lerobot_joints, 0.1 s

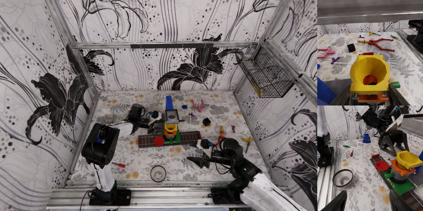R joints 30 34 18 -5 -39 -14, 162 -96 195, 33 90 -28, 94 -34 0, 66. L joints -17 106 57 12 68 35, 333 30 155, -2 -97 -26, -100 3 -2, 54. Camera -129 58 897, 64 0 -77, -1 -100 -1
{"right_j1.pos": 29.9, "right_j2.pos": 34.1, "right_j3.pos": 17.7, "right_j4.pos": -4.9, "right_j5.pos": -38.8, "right_j6.pos": -14.0, "right_grip.pos": 72, "left_j1.pos": -17.4, "left_j2.pos": 106.1, "left_j3.pos": 56.5, "left_j4.pos": 12.1, "left_j5.pos": 68.5, "left_j6.pos": 35.0, "left_grip.pos": 59}

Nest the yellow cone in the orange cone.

{"right_j1.pos": 29.9, "right_j2.pos": 34.1, "right_j3.pos": 17.7, "right_j4.pos": -4.9, "right_j5.pos": -38.8, "right_j6.pos": -14.0, "right_grip.pos": 74, "left_j1.pos": -17.4, "left_j2.pos": 107.2, "left_j3.pos": 54.2, "left_j4.pos": 14.3, "left_j5.pos": 68.6, "left_j6.pos": 35.4, "left_grip.pos": 15}
